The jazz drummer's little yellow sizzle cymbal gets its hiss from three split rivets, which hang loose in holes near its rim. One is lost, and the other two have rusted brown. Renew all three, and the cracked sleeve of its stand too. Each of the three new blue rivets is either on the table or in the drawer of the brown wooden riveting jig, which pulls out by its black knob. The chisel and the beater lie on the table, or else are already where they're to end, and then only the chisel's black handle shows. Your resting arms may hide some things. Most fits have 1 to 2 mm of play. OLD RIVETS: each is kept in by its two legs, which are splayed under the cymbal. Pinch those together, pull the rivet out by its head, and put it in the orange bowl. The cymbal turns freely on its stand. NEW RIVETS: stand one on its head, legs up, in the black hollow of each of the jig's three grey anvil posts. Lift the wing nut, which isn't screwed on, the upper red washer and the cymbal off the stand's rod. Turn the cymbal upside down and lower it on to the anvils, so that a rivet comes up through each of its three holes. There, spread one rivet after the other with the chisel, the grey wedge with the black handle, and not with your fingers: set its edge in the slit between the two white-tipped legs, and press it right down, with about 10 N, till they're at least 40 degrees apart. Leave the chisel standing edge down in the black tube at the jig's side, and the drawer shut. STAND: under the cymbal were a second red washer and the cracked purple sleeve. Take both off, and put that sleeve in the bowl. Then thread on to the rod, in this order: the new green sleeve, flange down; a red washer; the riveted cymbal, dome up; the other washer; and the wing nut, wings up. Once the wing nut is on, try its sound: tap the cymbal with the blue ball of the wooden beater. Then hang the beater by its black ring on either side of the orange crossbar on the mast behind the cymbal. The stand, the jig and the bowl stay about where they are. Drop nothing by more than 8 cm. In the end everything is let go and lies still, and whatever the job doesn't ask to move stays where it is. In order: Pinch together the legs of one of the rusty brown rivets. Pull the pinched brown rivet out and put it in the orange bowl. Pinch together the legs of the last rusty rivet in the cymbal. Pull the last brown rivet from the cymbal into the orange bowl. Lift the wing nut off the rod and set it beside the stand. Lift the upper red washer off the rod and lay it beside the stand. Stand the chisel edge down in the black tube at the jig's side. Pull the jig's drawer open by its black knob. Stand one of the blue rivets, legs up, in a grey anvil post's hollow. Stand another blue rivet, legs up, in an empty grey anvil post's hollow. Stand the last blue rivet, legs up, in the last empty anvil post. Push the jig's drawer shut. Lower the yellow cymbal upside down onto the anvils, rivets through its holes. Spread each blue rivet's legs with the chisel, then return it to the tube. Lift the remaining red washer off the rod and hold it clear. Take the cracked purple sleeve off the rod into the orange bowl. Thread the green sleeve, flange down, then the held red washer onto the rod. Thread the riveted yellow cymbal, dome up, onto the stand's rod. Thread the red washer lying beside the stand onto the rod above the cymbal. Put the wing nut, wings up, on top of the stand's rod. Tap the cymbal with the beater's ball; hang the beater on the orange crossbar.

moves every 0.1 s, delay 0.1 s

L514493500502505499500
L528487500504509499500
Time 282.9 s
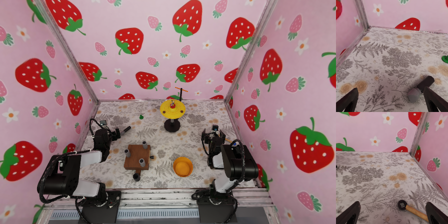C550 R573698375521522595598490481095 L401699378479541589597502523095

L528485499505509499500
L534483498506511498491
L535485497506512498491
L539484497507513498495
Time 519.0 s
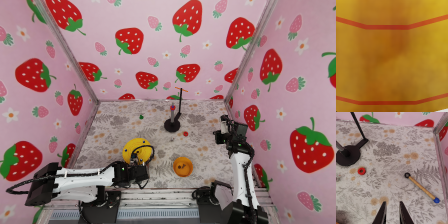C550 R571675356491566575599501511020 L453711307500594534600501499034

L500499500500500500494
L500499500500500500494
L500499500500500500494
L501499500500500500494
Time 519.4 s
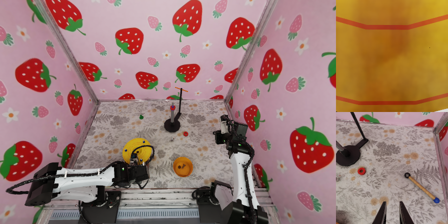C550 R571675356491566575599501511020 L453711307500594534600501499025

L500499500500500500494
L500499500500500500494
L500499500500500500495
L500499500500500500495
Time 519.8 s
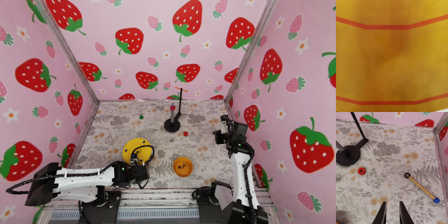C550 R571675356491566575599501511020 L453711307500594534600501499022

L500499500500500500507
hold
hold
hold
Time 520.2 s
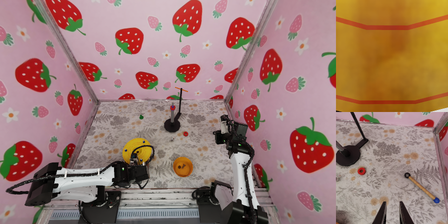C550 R571675356491566575599501511020 L453711307500594534600501499022

L497493499499500501490
L493485498499500503490
L493479498499500503490
L493477498
L491477498499500503490
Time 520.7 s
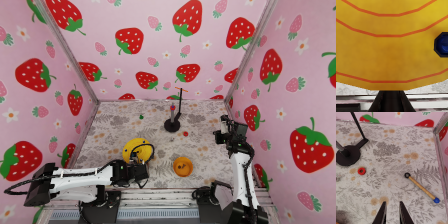C550 R571675356491566575599501511020 L453705307499594534600501499022

L490478497499500504490
L496472499499500502490
L503467501500500498490
L504476502
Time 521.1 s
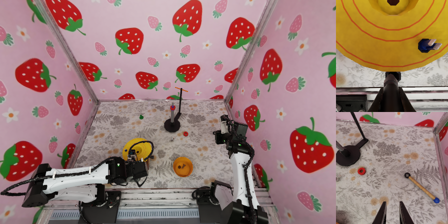C550 R571675356491566575599501511020 L452697307499594533600502499022

L500489500
L495500499
L496502499
L498502500
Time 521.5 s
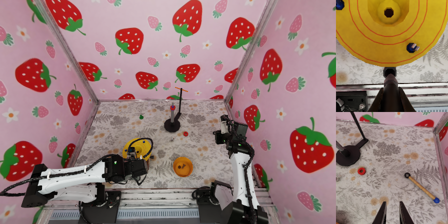C550 R571675356491566575599501511020 L453692307500594534600500499022

hold
hold
hold
hold
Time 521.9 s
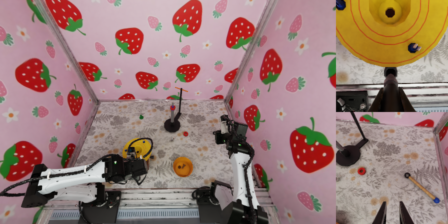C550 R571675356491566575599501511020 L453692307500594534600501499022

hold
L500502499
L500502499
L501502499
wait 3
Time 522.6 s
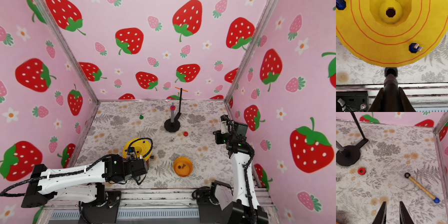C550 R571675356491566575599501511020 L453692307500594534600501499022

hold
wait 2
L493486499500507500490
L487471497500513500490
L485459500501521500490
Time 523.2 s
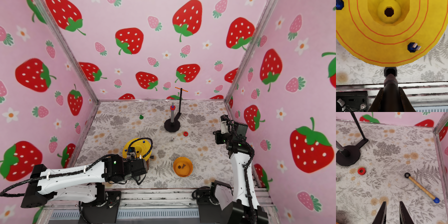C550 R571675356491566575599501511020 L452692307501594533600500496022

L487451503501525500490
L496457511501529502490
L503465515501531503490
L513477519500531504490
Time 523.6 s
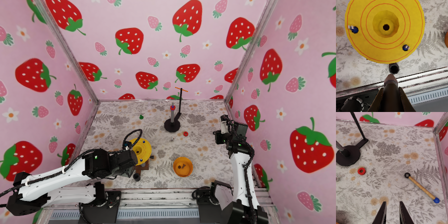C550 R571675356491566575599501511020 L449677310511594533596498474022

L520484519500529502490
L524489518500525501490
L523490514501520498490
L522491513502516496490
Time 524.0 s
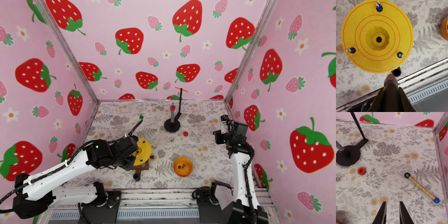C550 R571675356491566575599501511020 L453676316513595528588502453022

L520493512503512495490
L519496512503509496490
L518496512503507496490
L516497511502506496490
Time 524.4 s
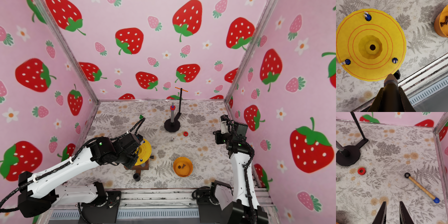C550 R571675356491566575599501511020 L455676318516595527584501445022

L515497511502505496490
L515497511502505496490
L515498510502505496490
L513497508502503496490
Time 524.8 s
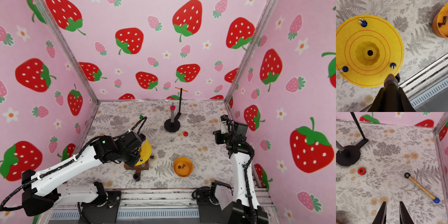C550 R571675356491566575599501511020 L458677320518595526581501441022

L510495507502502496490
L508495505502501496490
L507496505502501497490
L507496504502501497490
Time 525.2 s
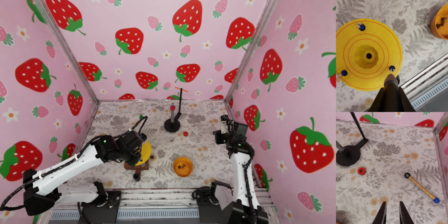C550 R571675356491566575599501511020 L459677320519595526580500441022

L507496504501501497490
L506496504
L505497503
L504497502
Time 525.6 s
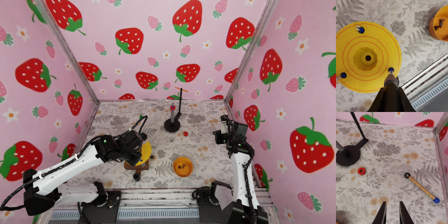C550 R571675356491566575599501511020 L460677321520594526580499440022

L503496501
L502496501
L501497501
hold
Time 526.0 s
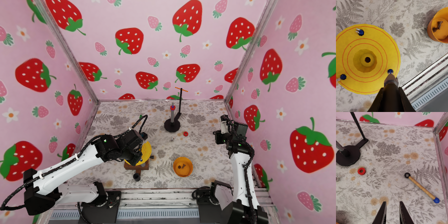C550 R571675356491566575599501511020 L460676321522594527580499440022

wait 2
L500503501
L500506502501500500490
L500506502
L499506501
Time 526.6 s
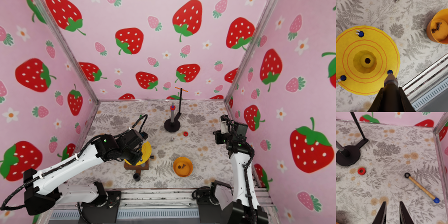C550 R571675356491566575599501511020 L461676322522594527580499440022

L497508499
L496510499
L496509499
L498506500
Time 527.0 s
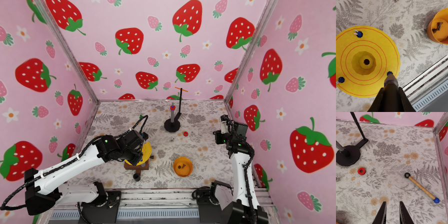C550 R571675356491566575599501511020 L461678322522594527580499440022

L499504501
L498504500
L500506501
L501508501502500499490
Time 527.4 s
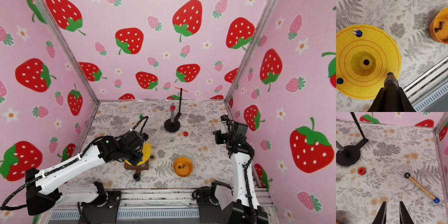C550 R571675356491566575599501511020 L461679322522594527580499440022

L502509501
L500512500
L499513499500500502490
L497515498
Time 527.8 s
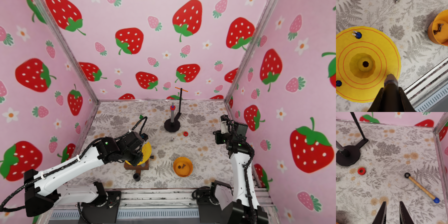C550 R571675356491566575599501511020 L461680323524593529580498440022

L496515497498500504490
L495514497498500504490
L495512496498500504490
L495512496498500504490
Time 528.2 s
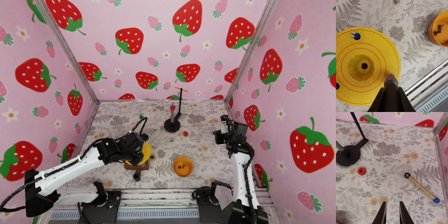C550 R571675356491566575599501511020 L462681323525592530580498440022

L494511496498500504490
L494510496498500504490
L494510496498500504490
L494509496498500504490
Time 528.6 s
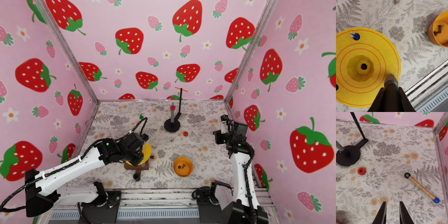C550 R571675356491566575599501511020 L462682323525592530580498440022

L494508495498500504490
L495506495497500504490
L495505496497500503490
L495505496498499503490
L496505497498500503490
L496504497498500503490
L496504497498500503490
L496504497498500502490
L496504497498499502490
L496504497498499502490
L496504497498500503490
L496504497498500503490
L496504497498500502490
L496504497498500502490
L496491497498500502490
L496478496498500503490
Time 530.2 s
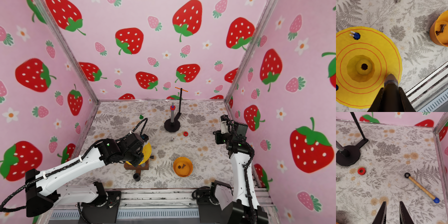C550 R571675356491566575599501511020 L462683323524592530580499440022

L489469499498497502490
L485460505500494499490
L478464516503489496490
L473469525505485494490
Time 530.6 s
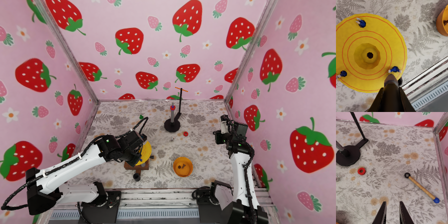C550 R571675356491566575599501511020 L456680322515596524582502442022

L475476526506486493490
L477477526507487492490
L482477525508489492490
L485479524508490492490
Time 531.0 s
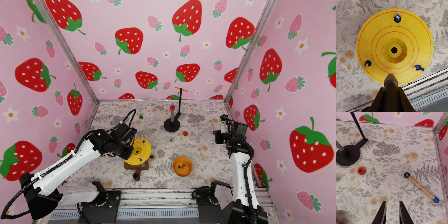C550 R571675356491566575599501511020 L444678328508597525591503460022

L489479522509492492490
L495479518509495492490
L498482517510497492490
L500484516510498493490
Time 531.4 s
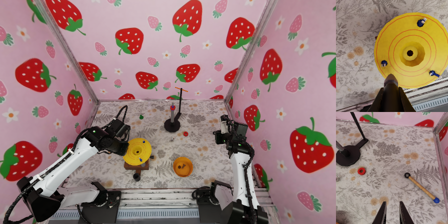C550 R571675356491566575599501511020 L439678331506597525594503467022

L500486516510497493490
L502487517510498493490
L503486518510498492490
L503486519511498492490
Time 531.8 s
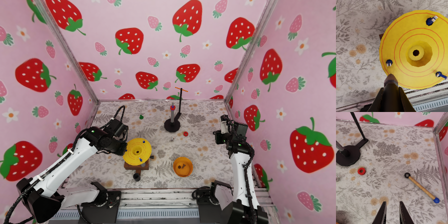C550 R571675356491566575599501511020 L436679331504597524595503470022

L503485520511497492490
L505484518512498492490
L507482518512499492490
L509481517512500493490
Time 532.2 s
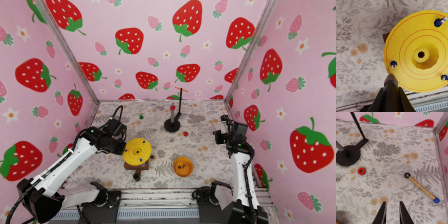C550 R571675356491566575599501511020 L434681332503597524596503473022

L509480517512500493490
L509480516511500493490
L509481516511500493490
L508482515510500493490
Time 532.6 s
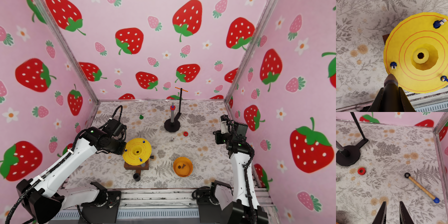C550 R571675356491566575599501511020 L434680333504597525596503473022

L507484513509500494490
L505488510506500496490
L504493506503501498490
L502498502
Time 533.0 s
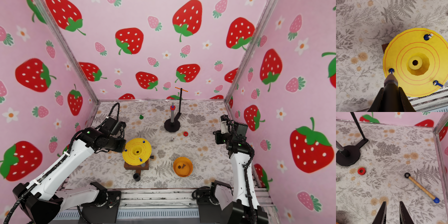C550 R571675356491566575599501511020 L436676336509594533596500473022

hold
L499502499
L499502499
L499502499
L500502499
L500502499
L500502499
hold
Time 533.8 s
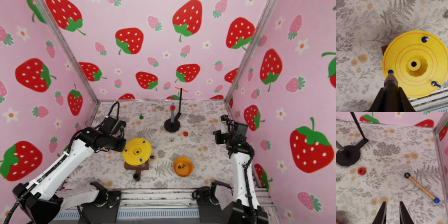C550 R571675356491566575599501511020 L436676337510594534596500473022

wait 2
L499504499
L499507500500499500490
L500507500
L499507500
L500506500
L500507500
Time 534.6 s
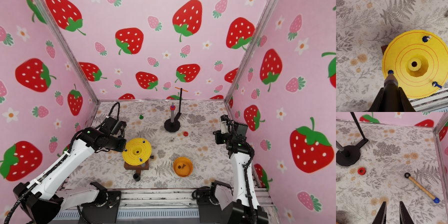C550 R571675356491566575599501511020 L436677337510594533596500473022

L500508500
L499509500
L500508500
L499508499
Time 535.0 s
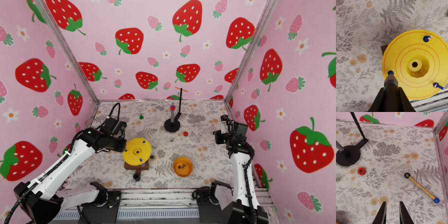C550 R571675356491566575599501511020 L436678337510594533596500473022

L500510501502499500490
L501511502
L501509503503499499490
L500512502
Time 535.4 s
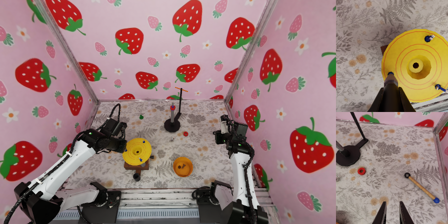C550 R571675356491566575599501511020 L436679337510594534596500473022

L499515500500499500490
L499517499
L498517498
L498515497497499502490
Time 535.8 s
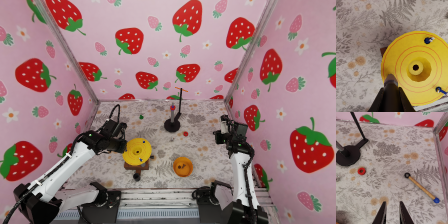C550 R571675356491566575599501511020 L437681338511592536596499473022

L497513496497499502490
L497513495497499502490
L497513495497499502490
L497513495497499502490
L497512495497499502490
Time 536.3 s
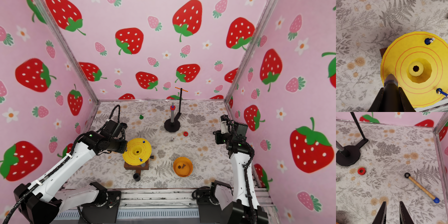C550 R571675356491566575599501511020 L437681338512592537596499473022

L497511495497499502490
L496508495497499502490
L497506495497499502490
L497505495497500502490
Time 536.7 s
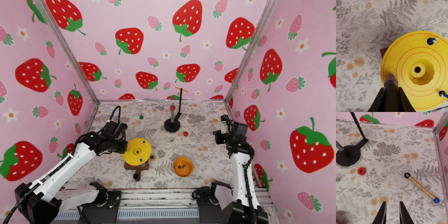C550 R571675356491566575599501511020 L437683338511592537596499474022

L497505495497500502490
L497505495497500502490
L498505496497500501490
L498504497
L498504497
L499504496
L499504496
L499504496
L499504496
L499504496
L499504497
L499504497
L499490496
L498475495
L503467497498496501490
L509461502500492500490
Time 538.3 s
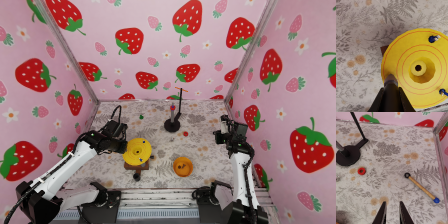C550 R571675356491566575599501511020 L436682336507595530597501475022

L518465512505484498490
L523472518506477497490
L524479521507472497490
L525480524508469497490
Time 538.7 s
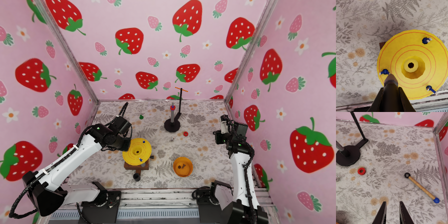C550 R571675356491566575599501511020 L441678336501596528599503486022

L526479526509467496490
L527478526510467496490
L526479526510467495490
L525480524510467496490
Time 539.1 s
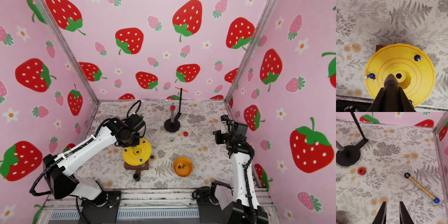C550 R571675356491566575599501511020 L451677342490595528598505517022

L516481518509475496490
L515481516508478496490
L513482514507480497490
L515481516507481497490
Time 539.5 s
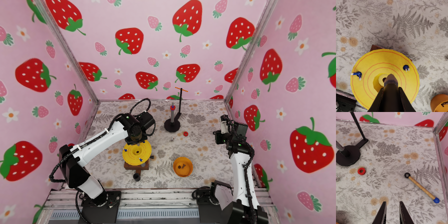C550 R571675356491566575599501511020 L456677345484595527593505537021

L513484514507485497490
L508487510507488497490
L505488509507491497490
L507490510506493497490
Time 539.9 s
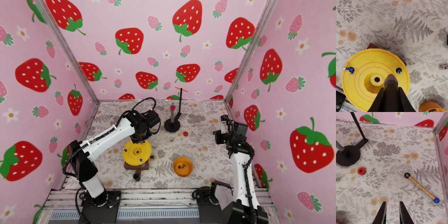C550 R571675356491566575599501511020 L459677347480595526587505550021

L509491511506493498490
L510492512506494498490
L509490511507495497490
L506487510507497497490
